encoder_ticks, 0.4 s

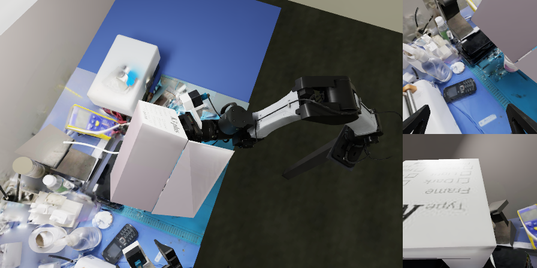R joints 37 132 71 80 -8 37, 464 67 208, 66 68 33, 72 -45 -53, 22. L joints 13 64 44 -20 21 31, 339 326 177, 77 -19 -60, -38 -90 -20, 94. Camera 265 181 867, 17 -25 -95, -83 -56 0
2470,3553,2861,2958,1952,2465,22,2199,2777,2549,1819,2288,2403,94

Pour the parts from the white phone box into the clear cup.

2474,3555,2854,2998,1976,2467,0,2199,2777,2549,1819,2288,2403,94
